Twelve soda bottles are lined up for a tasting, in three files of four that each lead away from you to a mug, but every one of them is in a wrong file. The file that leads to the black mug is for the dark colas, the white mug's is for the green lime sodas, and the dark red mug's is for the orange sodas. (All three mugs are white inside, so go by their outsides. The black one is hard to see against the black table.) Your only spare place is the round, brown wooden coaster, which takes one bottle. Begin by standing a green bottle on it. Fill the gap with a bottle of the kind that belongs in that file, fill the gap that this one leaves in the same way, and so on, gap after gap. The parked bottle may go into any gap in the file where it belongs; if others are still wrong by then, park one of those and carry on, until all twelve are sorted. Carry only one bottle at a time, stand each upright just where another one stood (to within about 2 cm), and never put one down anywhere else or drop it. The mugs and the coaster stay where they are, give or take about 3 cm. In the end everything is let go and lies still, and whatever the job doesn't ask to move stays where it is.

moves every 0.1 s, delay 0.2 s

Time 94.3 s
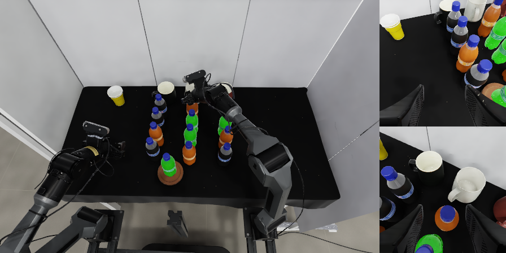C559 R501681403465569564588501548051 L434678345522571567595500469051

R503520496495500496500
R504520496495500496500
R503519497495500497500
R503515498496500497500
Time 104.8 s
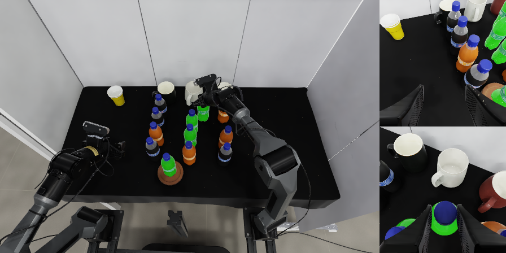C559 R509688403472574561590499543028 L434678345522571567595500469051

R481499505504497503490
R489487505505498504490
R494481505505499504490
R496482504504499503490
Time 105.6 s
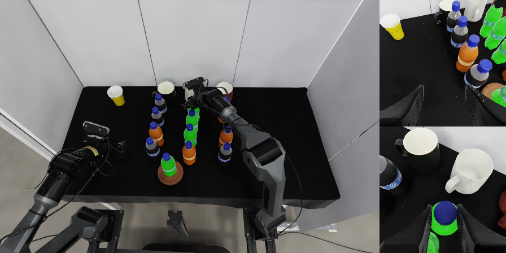C559 R502694405469575559588499547028 L434678345522571567595500469051

R498488501503500502490
R499493500
R500497500
hold
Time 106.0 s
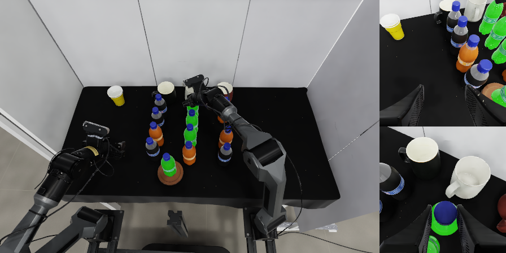C559 R501690405467572561588500547028 L434678345522571567595500469051

R500502499
R501502499
R500502499
R500502499
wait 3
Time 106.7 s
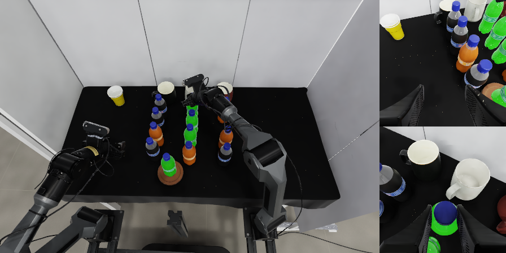C559 R501690405467572561588500547028 L434678345522571567595500469051

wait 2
R500512499
R501523498
R501524499
R501519499499500499490
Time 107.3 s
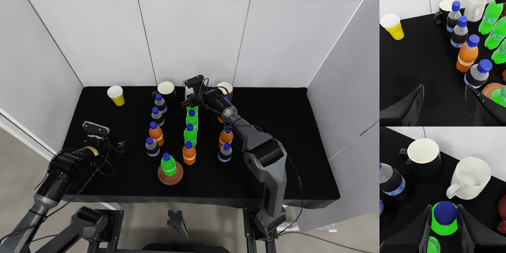C559 R501693405467572561588500547028 L434678345522571567595500469051

R501510501499500499525
R501510500498500499525
R507496493495500497517
R513483486493501495500
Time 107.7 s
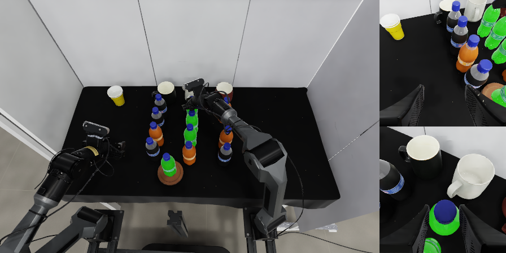C559 R501694405466570563588501547050 L434678345522571567595500469051

R508479472492498495500
R500481461492496495500
R481491450492490495500
R466499444493486495500
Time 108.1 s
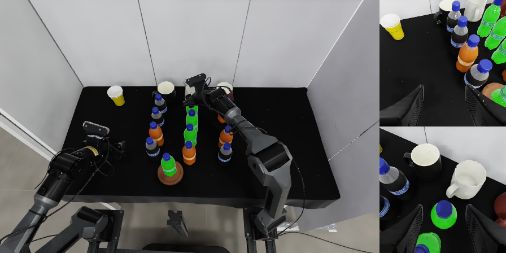C559 R502682400466570562588500548052 L434678345522571567595500469051

R451511445494483496500
R441520448495482496500
R437528454496483496500
R436531459497484497500
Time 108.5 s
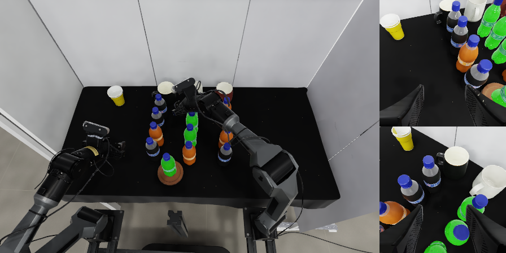C559 R486677383455570555578500563052 L434678345522571567595500469051

R446531470497487497500
R457528478497490497500
R477523488497495497500
R491520495497498496500
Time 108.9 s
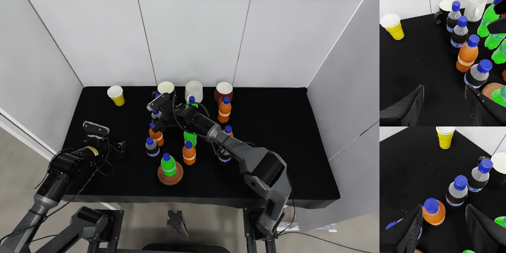C559 R466681370446569547565500576052 L434678345522571567595500469051

R499519499497500496500
R501519501496500496500
R502520501496500495500
R502520501496500495500
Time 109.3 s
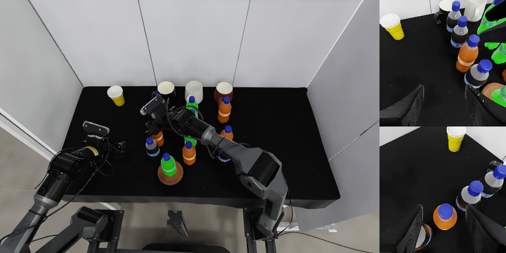C559 R463680369444569547564500577052 L434678345522571567595500469051

R502517500497500496500
R502512499498500497500
R502507499
R502505499
